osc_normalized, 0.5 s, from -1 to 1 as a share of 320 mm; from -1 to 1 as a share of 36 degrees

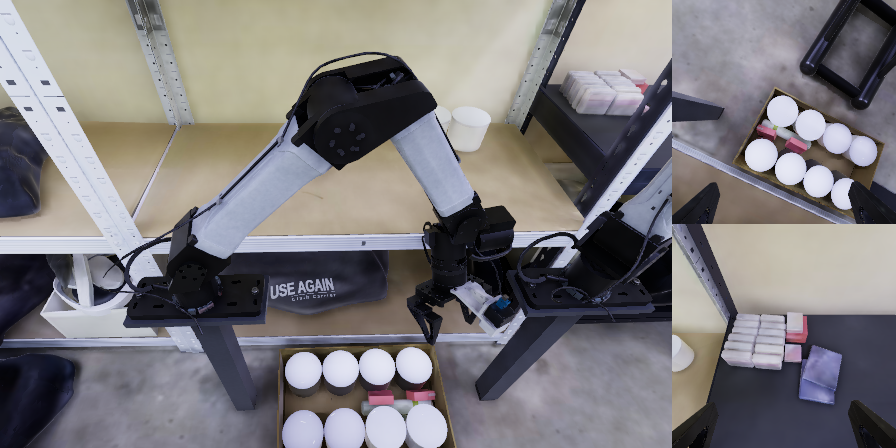R 274 -580 792, 84 0 -55, 1 -100 1, 95. L -13 -112 392, -46 -12 -88, -45 89 11, 94. Camera -316 121 974, 70 -5 -72, -4 -100 2

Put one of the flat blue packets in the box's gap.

[0.000, 0.000, 0.000, 0.000, 0.000, 0.000, -1.00, 0.236, -0.008, 0.350, -0.013, 0.096, 0.289, -0.99]
